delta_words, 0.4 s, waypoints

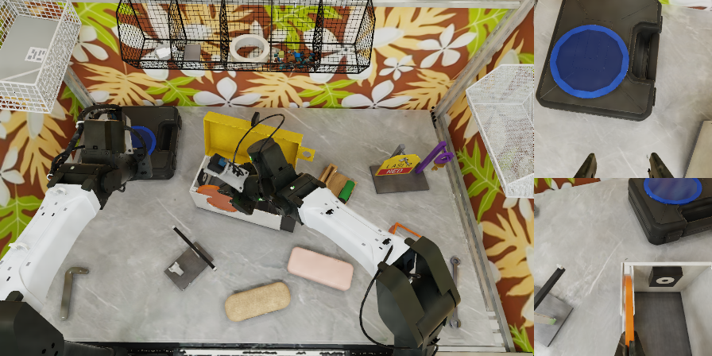R -97 680 313, -78 59 21, 28 2 96, 5. L -304 656 380, -10 78 62, 99 0 16, 38. Camera 834, 1 89 46, 100 -1 0

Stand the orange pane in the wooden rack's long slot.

R right 10 up 103 near 4 tipaway 2 tipleft 3 close 5 L right 0 close 1
